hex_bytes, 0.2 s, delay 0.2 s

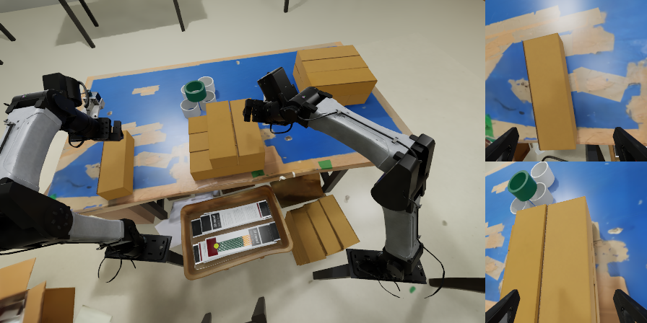R 28 498 497, -37 69 62, 92 35 16, 94. L -482 500 423, -19 90 39, 98 16 10, 94. Camera 720, -4 85 53, 100 5 0

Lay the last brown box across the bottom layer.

7FD8B674E7D37EC8020007D67BF8E685B7BC7D6000
